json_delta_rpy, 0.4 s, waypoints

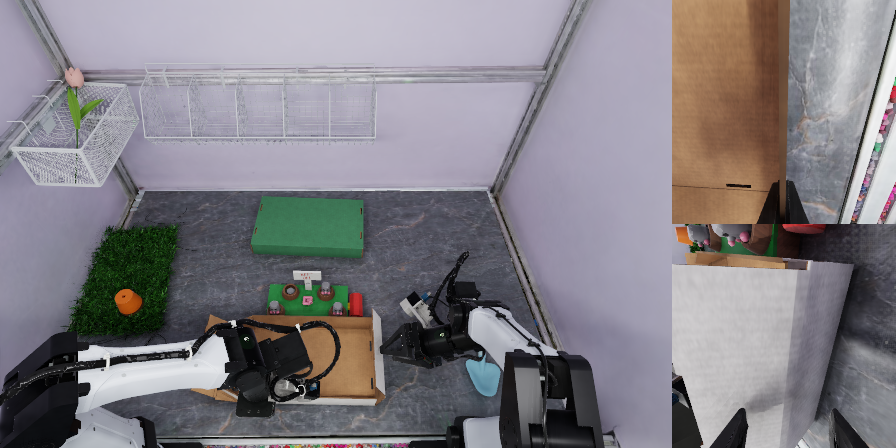R 189 -176 70, 3 82 -58, 4 -58 -81, 52. L 108 88 46, 7 2 -100, -100 3 -7, 2. Camera -128 -54 864, 65 -1 -76, -1 -100 0

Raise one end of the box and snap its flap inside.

{"right": {"position": {"x": -2.0, "y": 28.6, "z": 2.2}, "rotation": {"roll": -6.1, "pitch": 4.1, "yaw": -2.9}, "grip": 0.53}, "left": {"position": {"x": 0.1, "y": -2.2, "z": -22.7}, "rotation": {"roll": -0.3, "pitch": 1.1, "yaw": 1.4}, "grip": 0.00}}
